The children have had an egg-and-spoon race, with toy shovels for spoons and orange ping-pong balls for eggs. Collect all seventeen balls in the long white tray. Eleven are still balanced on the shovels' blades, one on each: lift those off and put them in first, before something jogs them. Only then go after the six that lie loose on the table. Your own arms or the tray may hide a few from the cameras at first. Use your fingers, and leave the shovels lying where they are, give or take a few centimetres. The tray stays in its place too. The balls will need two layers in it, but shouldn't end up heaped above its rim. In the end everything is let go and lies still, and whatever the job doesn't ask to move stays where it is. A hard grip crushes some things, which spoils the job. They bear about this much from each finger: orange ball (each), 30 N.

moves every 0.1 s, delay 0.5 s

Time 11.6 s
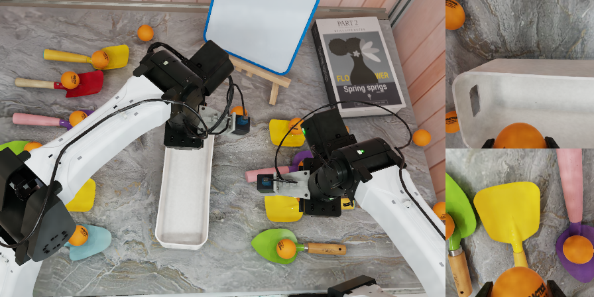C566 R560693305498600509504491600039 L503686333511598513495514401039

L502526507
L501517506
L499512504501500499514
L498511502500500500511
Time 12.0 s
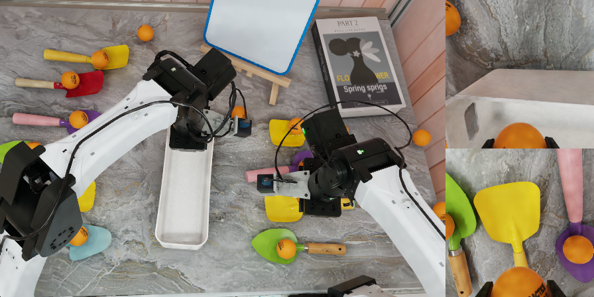C566 R560693305498600509504491600039 L505695335511599513495514401039

L496510500499500501506
L496507500
L494495497
L492483495
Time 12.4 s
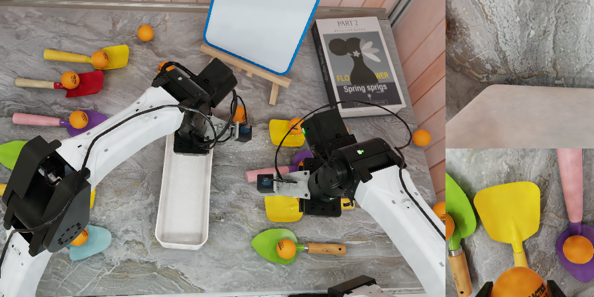C566 R560693305498600509504491600039 L506702337512598514495515401041

L486462488
L481444482
L466436469
L454431458500499501500
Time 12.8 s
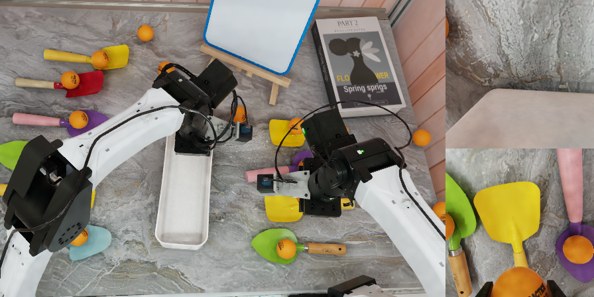C566 R560693305498600509504491600039 L507703337512598515495515401050

L441446446499499502500
L432466441497498503500
R496492502 L428490440495497505500
R491483503 L429501443495497505500
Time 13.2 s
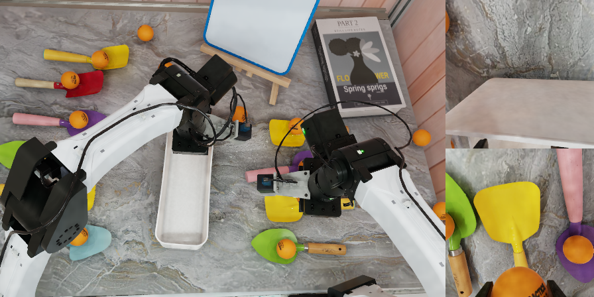C566 R560693305498600509504491600039 L504695334511599513495514401050

R474478511 L432504445496497504505
R460477517 L434504445498498503505
R447484520497503499500 L434505446498498502505
R443488521496505499500 L434508445498499503500
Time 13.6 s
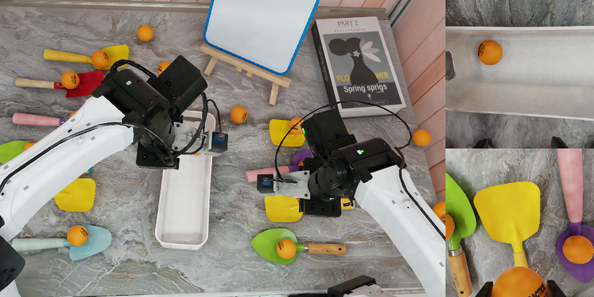C566 R560693305498600509504491600039 L490681319511598514496514401050

R441490522496506499500 L438516449497499503500
R440491523496507499500 L443523451497500504500
R440493522496507499500 L460531466497501503500
R440495522495506499500 L475535479497502503500
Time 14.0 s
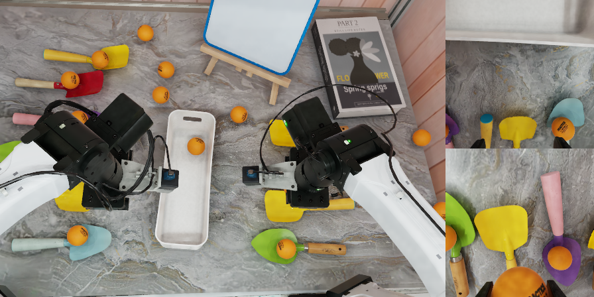C566 R550687308496599510500490599039 L469682301507599510500510401054

R445498519495506499500 L488530492498503502500
R448501517495505498500 L496523500
R460507512495504498500 L499512503
R469513508495503498500 L499507501
